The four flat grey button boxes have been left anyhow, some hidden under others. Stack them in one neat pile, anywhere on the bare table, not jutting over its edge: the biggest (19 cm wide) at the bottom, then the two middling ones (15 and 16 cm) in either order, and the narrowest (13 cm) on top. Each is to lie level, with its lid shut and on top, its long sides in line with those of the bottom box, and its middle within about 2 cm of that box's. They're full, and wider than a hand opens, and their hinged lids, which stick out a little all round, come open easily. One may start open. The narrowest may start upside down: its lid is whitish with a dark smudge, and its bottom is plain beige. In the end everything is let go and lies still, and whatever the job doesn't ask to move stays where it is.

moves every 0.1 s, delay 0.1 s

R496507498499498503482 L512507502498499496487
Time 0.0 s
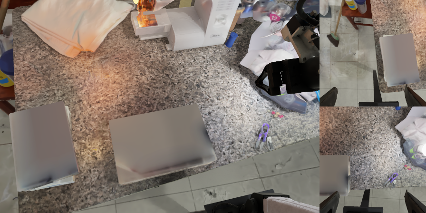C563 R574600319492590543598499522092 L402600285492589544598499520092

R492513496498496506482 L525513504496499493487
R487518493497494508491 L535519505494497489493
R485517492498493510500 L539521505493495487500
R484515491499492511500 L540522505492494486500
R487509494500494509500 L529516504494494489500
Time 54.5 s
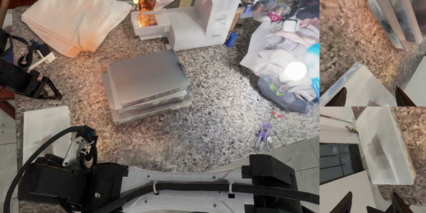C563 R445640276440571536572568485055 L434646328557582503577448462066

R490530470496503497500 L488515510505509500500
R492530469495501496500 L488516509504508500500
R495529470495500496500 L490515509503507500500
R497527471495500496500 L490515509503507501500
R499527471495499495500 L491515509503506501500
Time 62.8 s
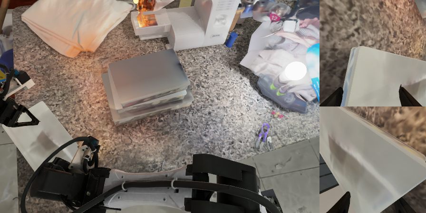C563 R442664280445575536573564477061 L415661316556583502573452452076

R493440505504501511500 L518480493498504493500
R491441506504501511500 L517482495499503493500
R488440506504501512500 L516482498500503494500
R486445505504502512500 L516486499500503494500
R485450504504502513500 L516490499500503494500
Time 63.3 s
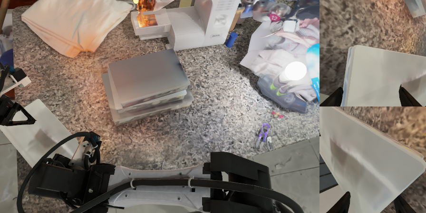C563 R445657280446576537574563477061 L415655315557582500572450453076

R485455504504501513500 L516494498500503494500
R486457503503501512500 L517495497500503494500
R486458503503501512500 L517495497500503494500
R486457503503501512500 L517495497500503494500
R486458503503501512500 L517495497500503494500
R486457503503501512500 L517495497500503494500
R492461506503500511500 L521493498499502493500
R498464508503499510500 L526490499499502493500
R507457516504496511500 L536484501499498491500
R515452523506494511500 L547478504498495488500
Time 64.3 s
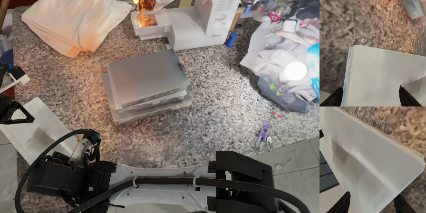C563 R445654281445575537573564478061 L415654316556583501573451452076

R522450524506489511500 L556470506497492487500
R525449520505485510500 L561467505495489485500
R521451514504483510500 L562464505495489484500
R516452508503482509500 L561460506497490483500
R507459498502482509500 L557463504497493482500
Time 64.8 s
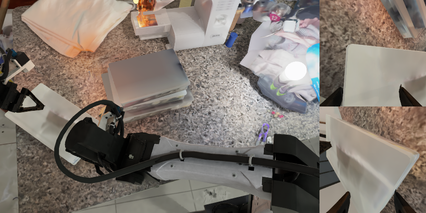C563 R460643295441572535573567485061 L423644321554583512580454461076

R506457495501480509500 L561459505498494481500
R506453494500477510500 L566453507499495481500
R499459487499480511500 L562457506501498481500
R495453486500478513500 L562452507503498481500
R494449485499475513500 L563449507503497482500
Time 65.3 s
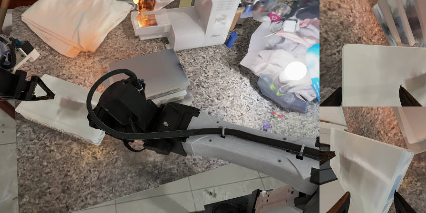C563 R472633306439572533574566492061 L432636324553583516584451475076

R488456478498475513500 L560454506504500482500
R488452480499474515500 L560454507505499483500
R490451481498471515500 L561455506504497483500
R487455476497472515500 L559460504503500484500
R486466480497471516500 L562468503502499484500
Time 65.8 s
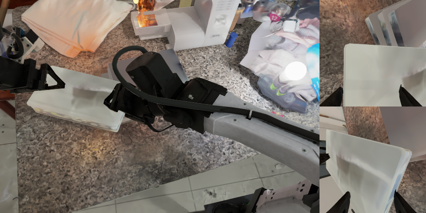C563 R483628314439574527577564497061 L441629327553582523585449486076

R485477481495468515500 L564476503501498484500
R482481477494469514500 L562480499500500484500
R482483480494469515500 L563484495497499485500
R482486482493467516500 L564485499498497486500
R479485479493469517500 L562484499500500487500
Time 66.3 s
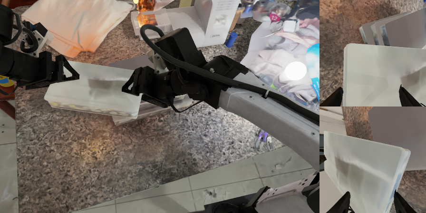C563 R493627323437575519577564504061 L450626331550581531585448497076

R479482481494469518500 L560485499499498488500
R479478482494469520500 L559487502500497489500
R477475482494470521500 L556487503501497490500
R478475486495471521500 L557492506500496491500
R478475488495471522500 L557497511499495492500
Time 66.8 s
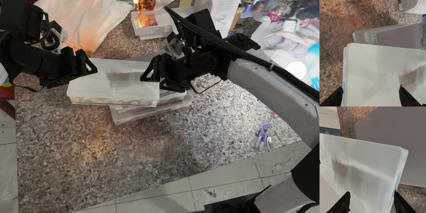C563 R504629333436576510577563510061 L460626335545581537585448510076

R476475488495472523500 L555499514500495492500
R476476491496473523500 L557499516501494492500
R477475494496473524500 L558498518502493493500
R472476490496475524500 L553495516502495493500
R471477493496477525500 L555495517503494493500
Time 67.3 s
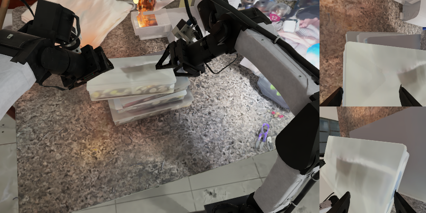C563 R514628344435576502575564518061 L471627338538582543582449525076

R470478495495477525500 L556496519503492493500
R471480498494478525500 L556499520504492494500
R469483499495480525500 L555500519504492494500
R461482490495482525500 L546500515504496494500
R457482483495484525500 L539504512503498495500
